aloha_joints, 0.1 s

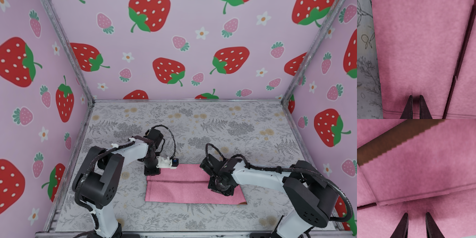R joints 48 95 50 -40 8 65, 206 -113 23, 15 -2 -99, -31 -95 -2, 23. L joints -23 104 60 -41 7 65, 290 160 21, 3 -15 -99, -100 -3 -3, 10. Camera -127 62 909, 63 0 -77, -1 -100 0
[-0.394, 1.810, 1.052, -0.720, 0.121, 1.137, 0.10, 0.831, 1.654, 0.873, -0.697, 0.133, 1.131, 0.24]

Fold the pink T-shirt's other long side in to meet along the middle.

[-0.397, 1.814, 1.040, -0.736, 0.116, 1.130, 0.11, 0.826, 1.677, 0.868, -0.708, 0.125, 1.122, 0.24]
